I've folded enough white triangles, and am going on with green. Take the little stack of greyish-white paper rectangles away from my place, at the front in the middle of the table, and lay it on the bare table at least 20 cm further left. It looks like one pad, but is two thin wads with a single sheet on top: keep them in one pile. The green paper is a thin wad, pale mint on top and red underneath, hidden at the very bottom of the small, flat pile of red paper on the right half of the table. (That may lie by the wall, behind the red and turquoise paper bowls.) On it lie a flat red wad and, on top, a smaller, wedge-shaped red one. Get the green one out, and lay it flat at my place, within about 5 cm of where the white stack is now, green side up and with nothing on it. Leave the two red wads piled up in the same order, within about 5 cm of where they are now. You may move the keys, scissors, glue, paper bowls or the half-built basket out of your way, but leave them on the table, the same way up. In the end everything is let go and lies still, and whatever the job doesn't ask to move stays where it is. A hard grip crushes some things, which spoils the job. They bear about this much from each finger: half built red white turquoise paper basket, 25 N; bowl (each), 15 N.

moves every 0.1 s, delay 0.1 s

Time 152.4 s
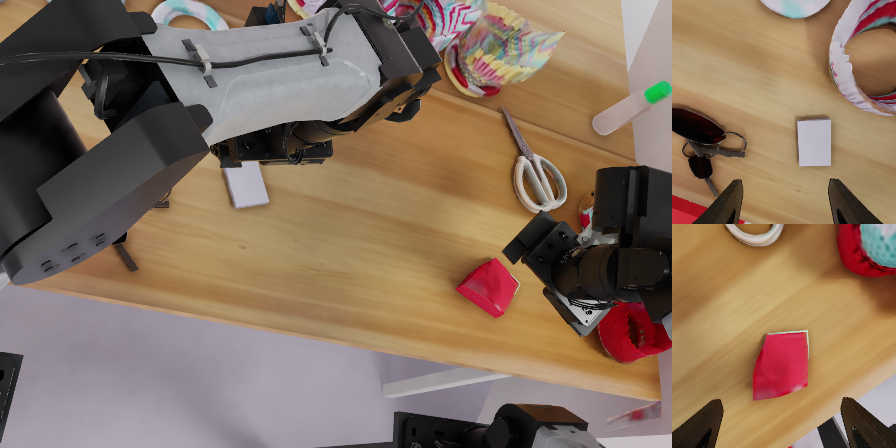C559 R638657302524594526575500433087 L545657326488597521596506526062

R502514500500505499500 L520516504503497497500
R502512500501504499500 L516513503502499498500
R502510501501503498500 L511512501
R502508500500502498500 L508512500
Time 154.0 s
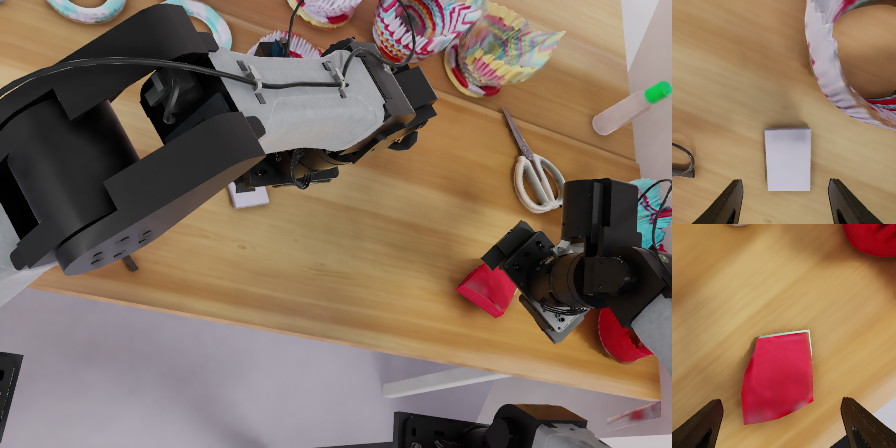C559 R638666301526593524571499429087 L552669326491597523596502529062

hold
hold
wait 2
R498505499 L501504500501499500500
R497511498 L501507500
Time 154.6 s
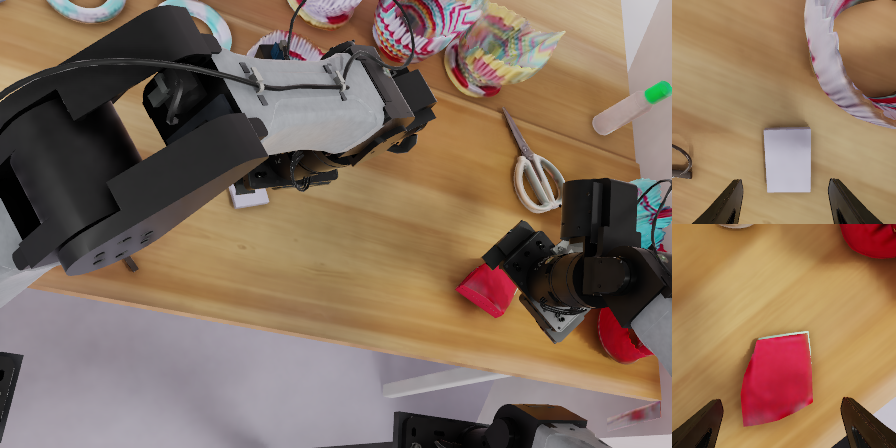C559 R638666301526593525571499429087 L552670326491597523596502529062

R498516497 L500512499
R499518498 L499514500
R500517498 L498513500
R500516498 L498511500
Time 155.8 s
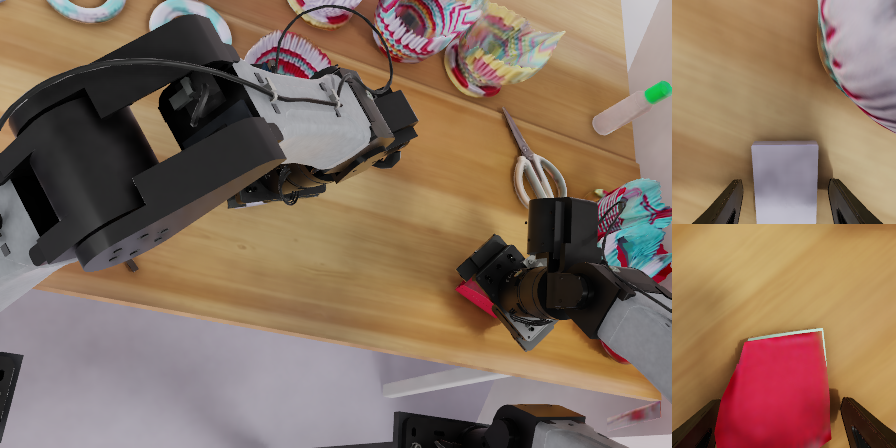C559 R638678301526593525571499429087 L552679326491597523595502530062

R500505499 L499504501
R500504498 L498504500
R501504497 L497504500
R501504496 L497504500
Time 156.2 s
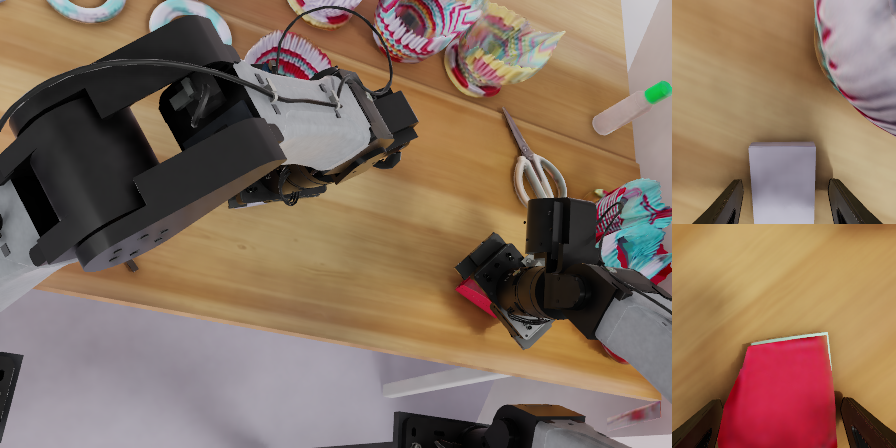C559 R638678302526593526571500429087 L552679326491597523595501530062

R501504496 L497504499
R501504496 L497504499
R500503496 L497504500
R500503496 L497504499
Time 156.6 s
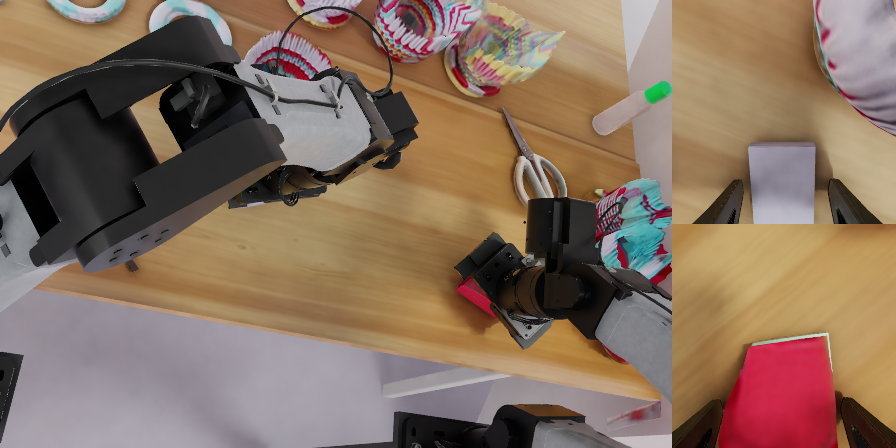C559 R638678302526593526571500429087 L552679326491597524595501530062

R500502497 L497504499
R500502497 L497504499
R500502497 L497504499
R500502497 L497504499
R500502497 L497504499
R500502497 L497504499
R500502497 L497504499
R500502497 L497504499
R500502497 L497504499
R500502497 L497504499
R500502497499500500495 L497504499499499501495
R500502497499500500495 L497504499499499501495
R501502497499501500495 L496503499499499502495
R501502497499500500495 L496503499499499502495
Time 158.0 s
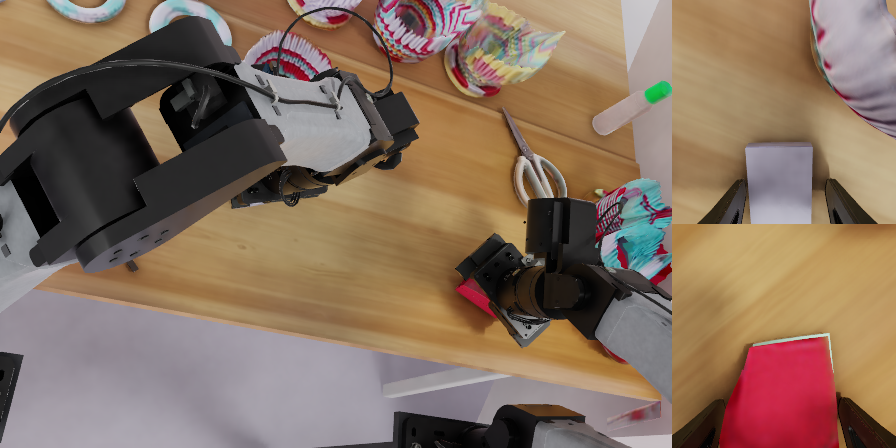C559 R638678302526593527571500429082 L553679326492597524595500530057

R500502497499500500495 L497503499499499501495
R500502497499500500495 L497503499499500501495
R500501497499500500495 L497503499498500502495
R500501497499500500495 L497503498498500502495
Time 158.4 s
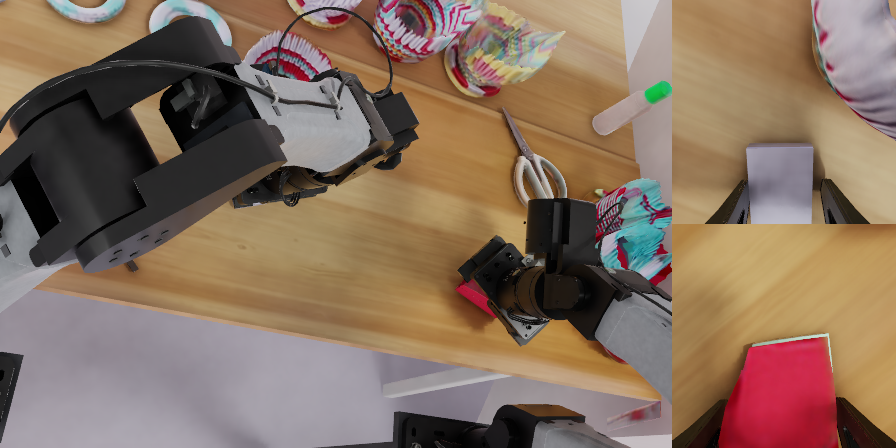C559 R638678302526593527571500429076 L553679327492597525595500531050

R500501498499500500495 L498503499499500501495
R500501498499500500495 L498503499499500501495
R500501498499500500495 L498503499498500501495
R500501499499500500495 L498503498498500501495
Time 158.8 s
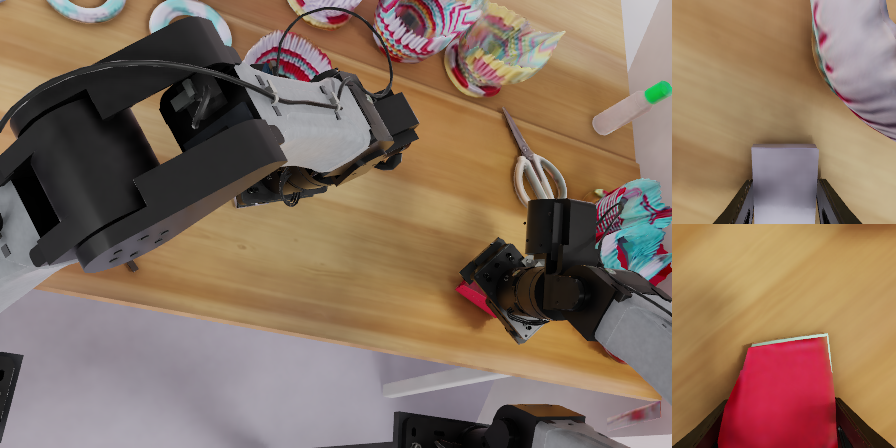C559 R638678302527593527571500429069 L553679327492596525595500531044

R500501499500500501495 L498503499498500501495
R500501499500500501495 L498503499498500501495
R499501498499500501495 L498503498498500501495
R498502498499500501495 L498503498498500501495
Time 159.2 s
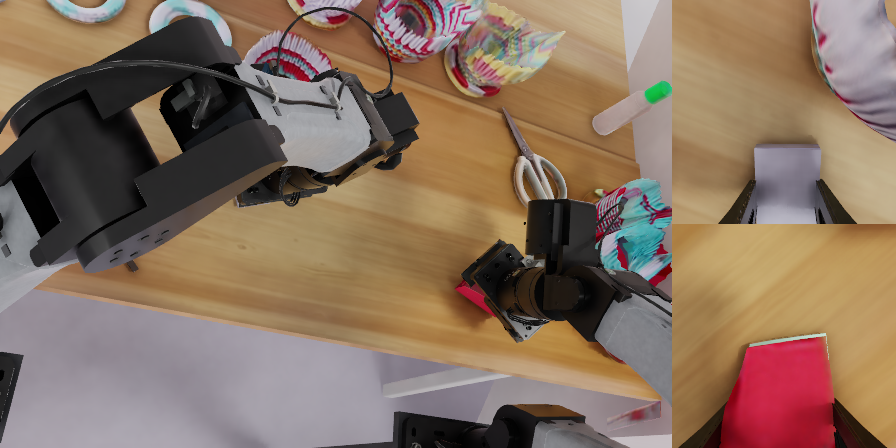C559 R638678302527592527570501429064 L553679327492596525595500531040

R498501499499500501495 L498503499498500501495
R499501499499500501495 L498503499498500501508
R499501499499500501495 L498503499
R498489506503500501508 L505489502500500497500
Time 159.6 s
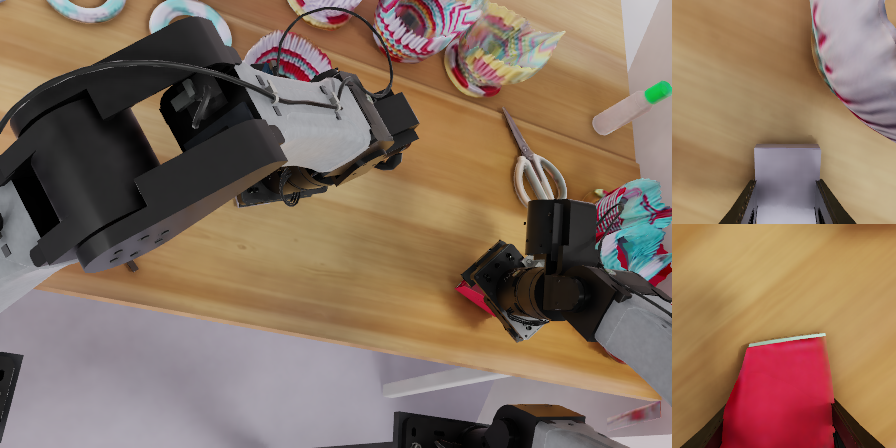C559 R638678302527592527570501429063 L553679327492596525595500531040

R498477514507500501500 L511474506503500494500
R498472513507500501500 L511468505503500494500
R498467515507500501500 L512462507503500493500
R498468518508500501500 L512465508503500493500
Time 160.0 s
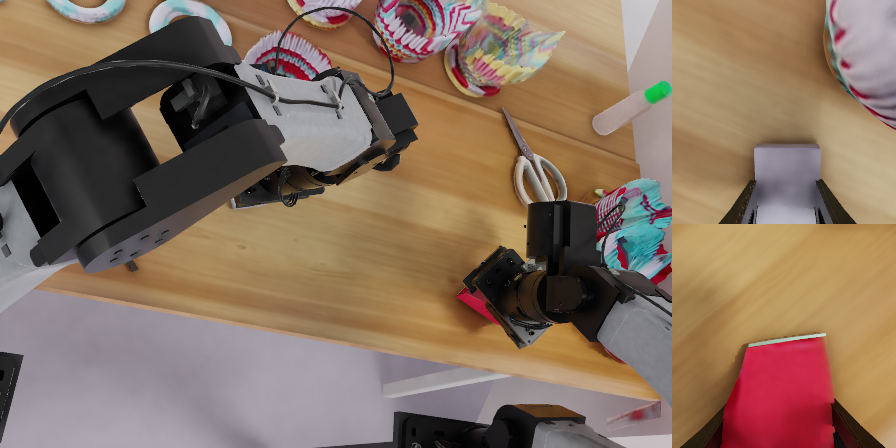C559 R638678299527594522570497429063 L551678326488597523595504531040

R498471519508500501500 L512469507503500493500
R499477514507500501500 L510474505503500494500
R499479513506500501500 L509475505503500495500
R498479514506500501500 L509476506503500495500
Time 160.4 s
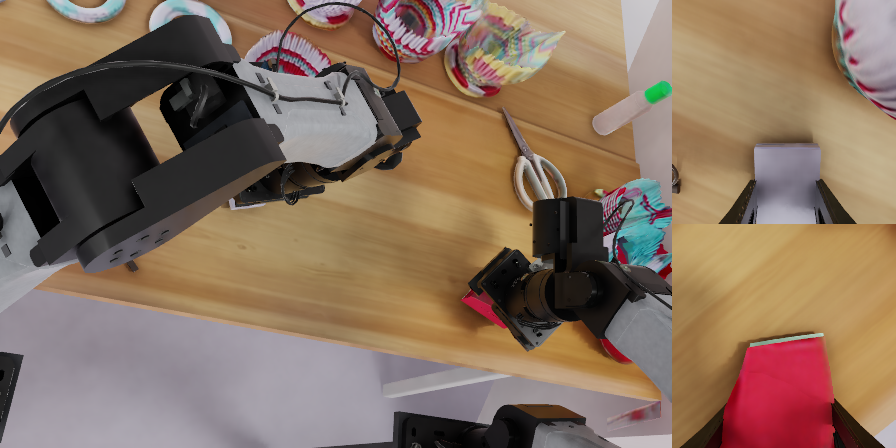C559 R638676297527594519570494429063 L550677325486597521595507531040

R498479517508500501500 L511476508504500494500
R498479520509500501500 L513477509504500493500
R498479521509500501500 L514477509505500493500
R498479521509500501500 L514477509505500492500
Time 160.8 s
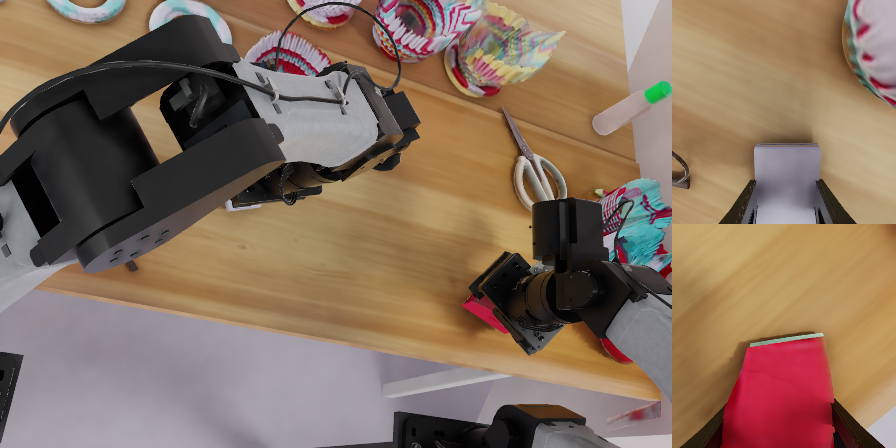C559 R638675296527595517570493429063 L549676324484597520595509531040

R498479521510500501500 L513478510505500492500
R498480520509500501500 L513477510505500493500
R498484516508500501500 L512479508504500493500
R499490510505500501500 L509482506503500494500
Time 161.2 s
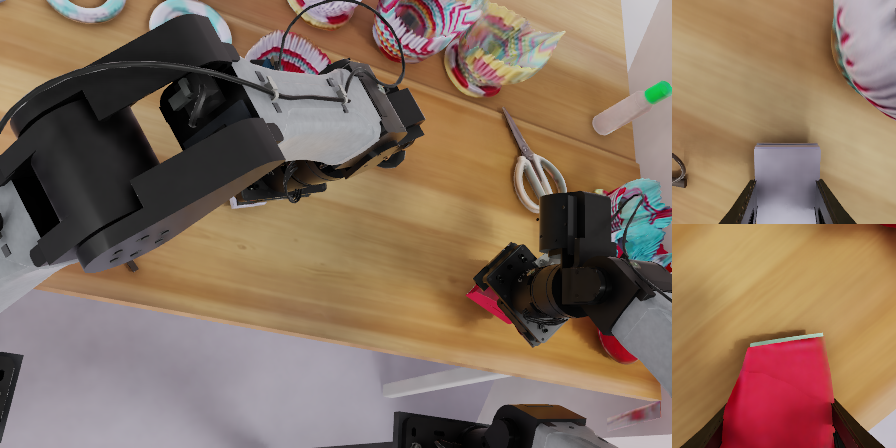C559 R638672299527594522570496429063 L551675325486597521595507531040

R499495505 L505487503502500496500
R499498503 L503491501
R500499502 L501496500
hold
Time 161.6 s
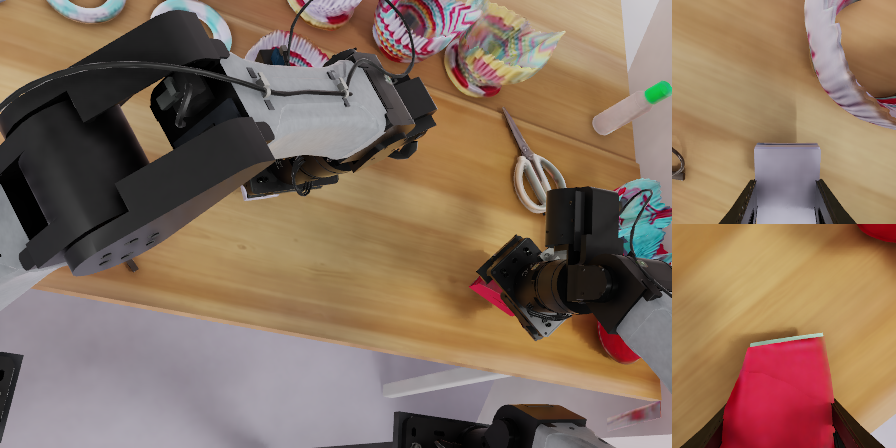C559 R638671301526593524570499429063 L552671326490597523595502531040

hold
hold
R492493503 L493496501
R485487504 L486493502
R473488506500499500500 L476493503
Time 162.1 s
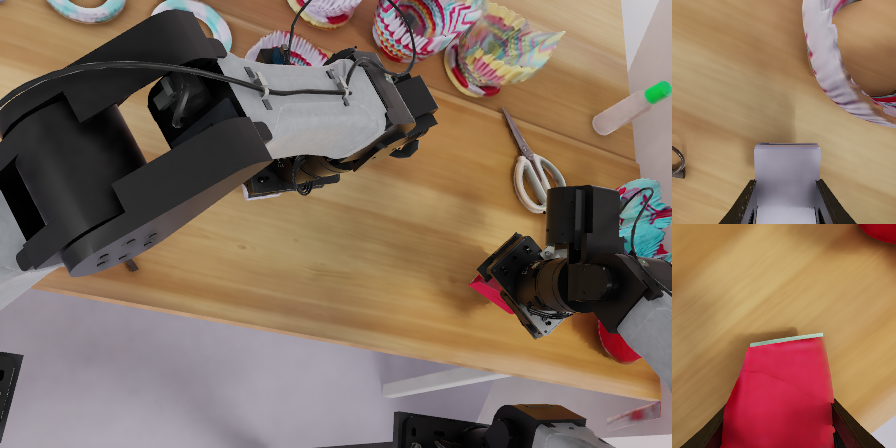C559 R636669302525593525571500430063 L553670326491597524595501531040

R467495507500498499500 L466498502499501502500
R470500505 L466505500498502504500
R471502504498499497500 L466509501498503503500
R469502505499498497500 L465509501498504503500
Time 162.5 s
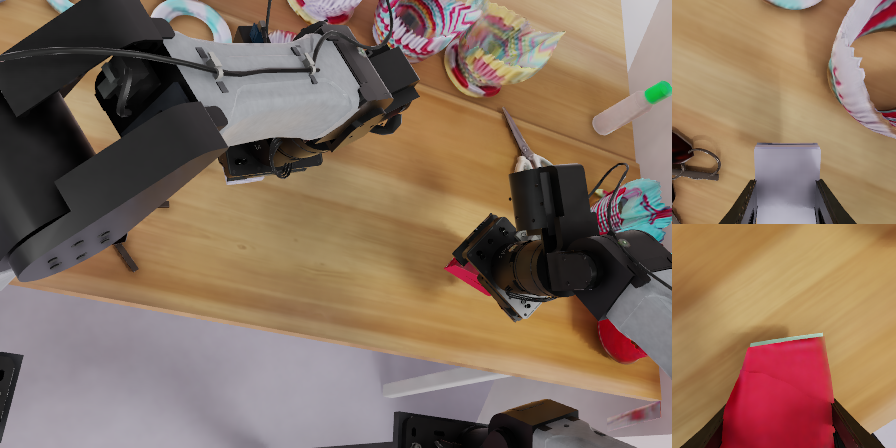C559 R624666305522593528576502435063 L545666328493597525595499531040

R467503506499497497500 L461509501498504503500
R466503506499497497500 L460508501498505503500
R465503508499497497500 L460509500498505503500
R466502508500496497500 L460509500497506503500
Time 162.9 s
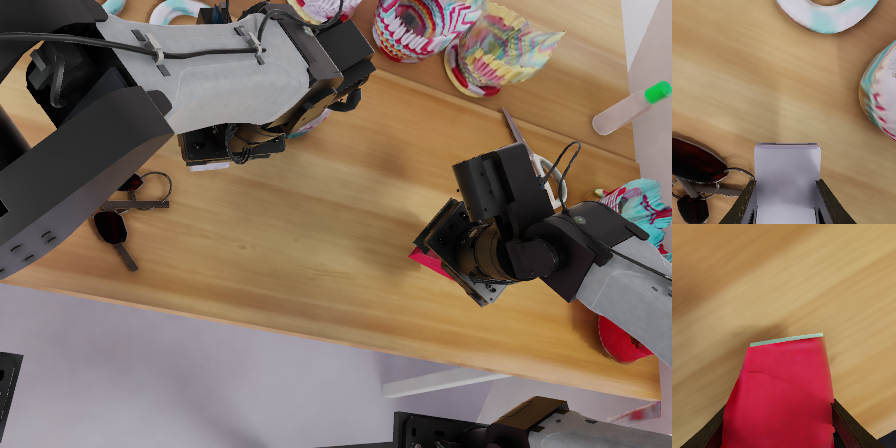C559 R611666309519594529581501441063 L534666330494597525596499528040

R466503507500496496500 L460510499497506503500
R465503508500495496500 L460510499497506503500
R466504508500495496500 L461510498497506503500
R466504508500495496500 L461510498497506503500
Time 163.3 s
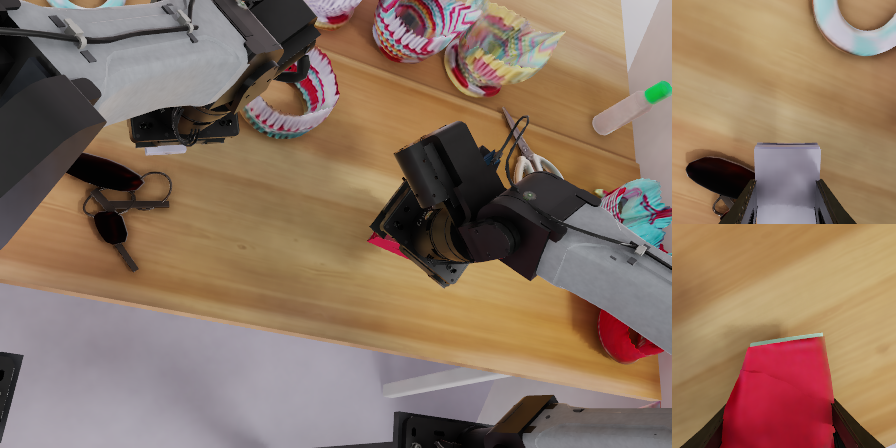C559 R597666312517594531586502448063 L522665332495597525597499526040

R465504508500495496500 L461511498497507503500
R466504508500494496500 L461511498497507503500
R466505508499494496500 L462511497497507503500
R466506508499494495500 L464511497496507503500
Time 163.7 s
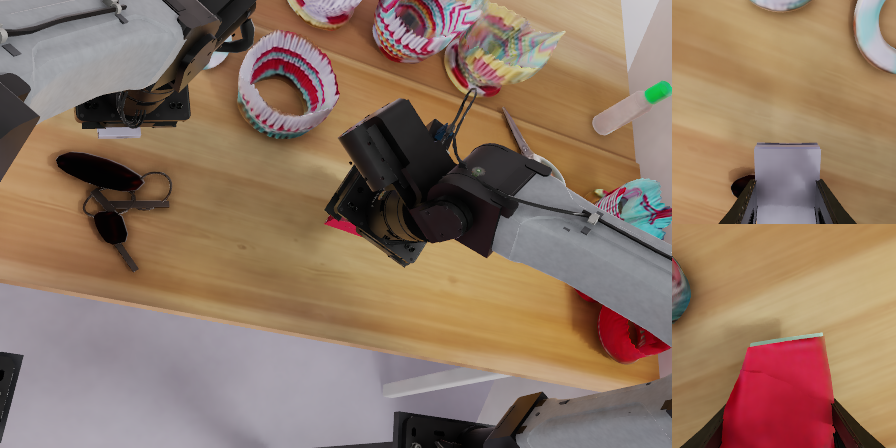C559 R582665317513593533589503455063 L511665334495596526597499522040

R466507507499494495500 L465511497496507503500
R465507506500493495500 L467514497496507502500
R465507507500493495500 L468516496497507502500
R468507507500493495500 L472517495496506502500
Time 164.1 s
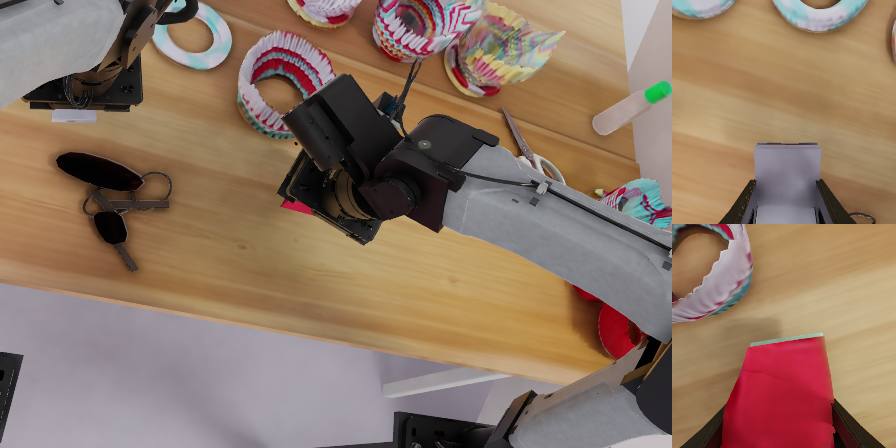C559 R568665320510593534593503463063 L500665336496596526598499519040

R471512507500493495500 L476520494496506502500
R475515505499493494500 L479521494496506501500
R479517504499493494500 L482522492496505501500
R487521502499494494500 L487522491496504501500
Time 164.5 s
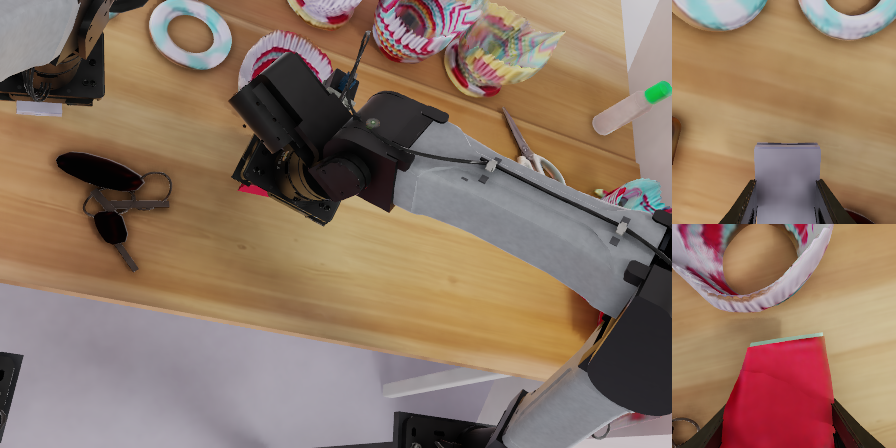C559 R556667324508593535595504469063 L493668337496596527599500516040

R494523500499496494500 L491522491496503501500
R498523499499497494500 L493522491496502501500
R497521500500497495500 L493522491495501501500
R499517500500498496500 L494520490495501501500
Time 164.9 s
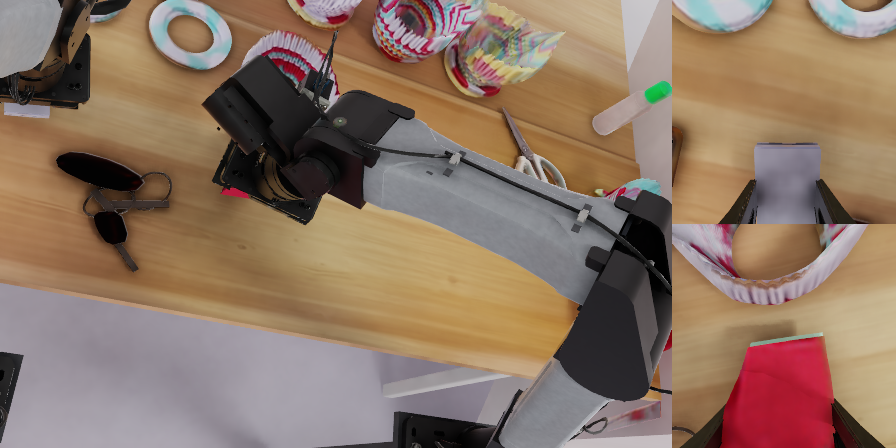C559 R553671324509593534596502471063 L491671338497596528599500513040

R501516499500498496500 L495521490494501501500
R502517499500498496500 L495523489494501501500
R504520497499498495500 L496525489494500501500
R507523496498498494500 L495527488493500501500
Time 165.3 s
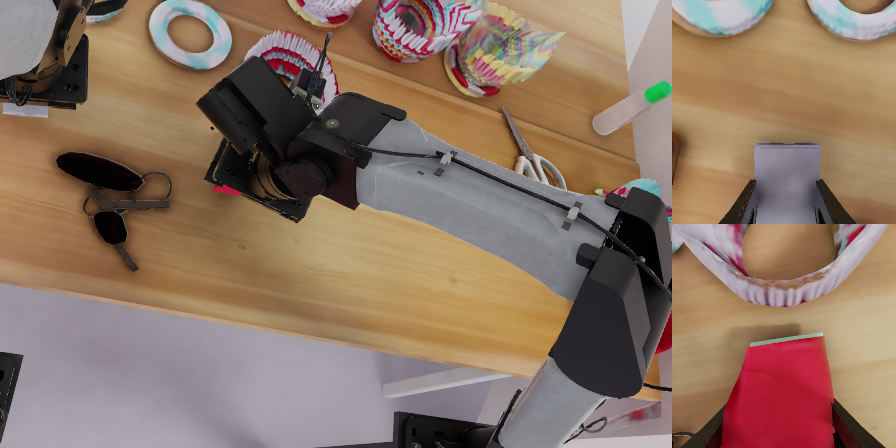C559 R551672325506593536596504472063 L490672339497596529599499512040

R508522495498499493500 L495525488493500501500
R509520494498499493500 L495522488493500501500
R509519494498499493500 L496520488493500501500
R509517494498499494500 L496519488493500501500
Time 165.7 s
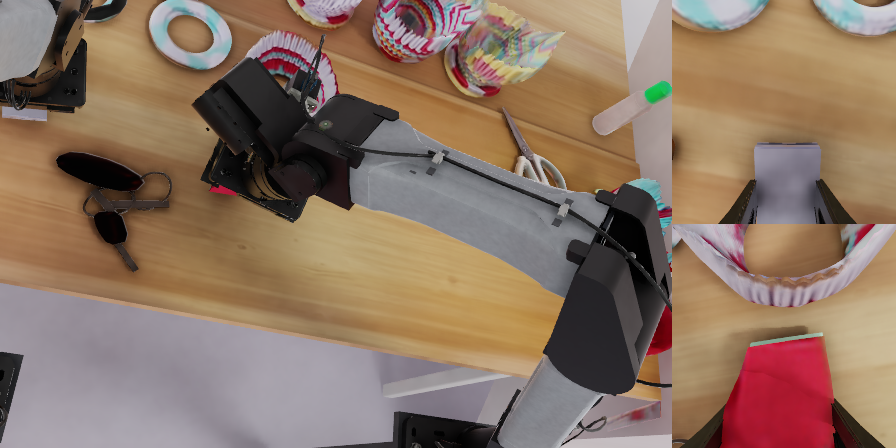C559 R551674326507593536596504472063 L490673338497596529599499512040

R509517494498499494500 L496519488493500501500
R509517494498499494500 L496519488494500501500
R509515494499499494500 L496515490495500501500
R506509496500499496500 L498508495497500500500
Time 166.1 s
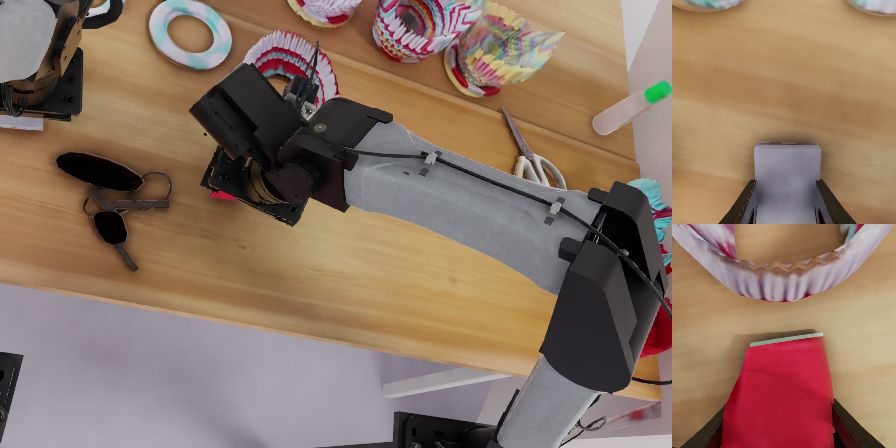C559 R552676325509593535596501472063 L489677336497597525599500512040

R503503499 L499503499
hold
hold
hold
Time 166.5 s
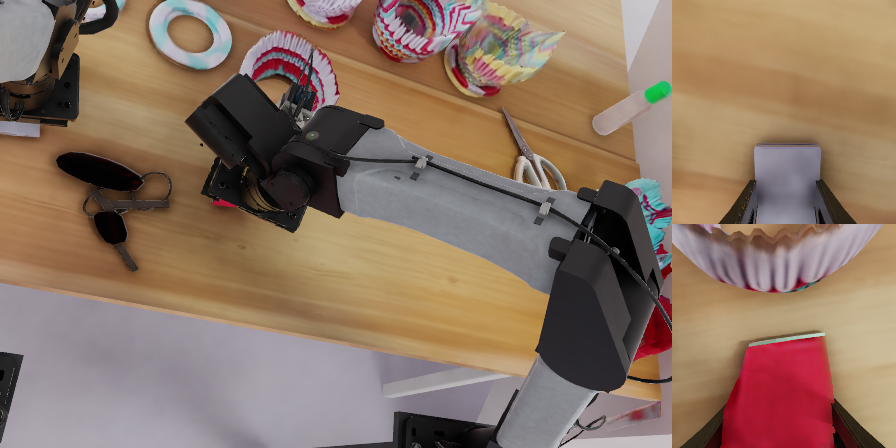C559 R553678324511593535596499473063 L489678335497597524599500512040

hold
hold
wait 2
R500499500500500500514 L500500500500500500527
R500499500500500500513 L500500500500500500527
